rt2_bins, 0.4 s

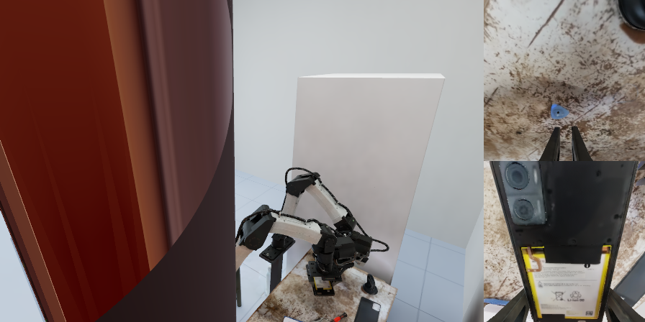R 287 98 92, -1 16 -99, 80 60 9, 72. L 296 251 38, 0 -3 -100, 72 -70 2, 12. Camera 530 -649 874, -62 70 -36, 75 66 0

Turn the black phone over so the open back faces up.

0 128 129 104 125 128 135 173 128 128 128 128 128 128 224
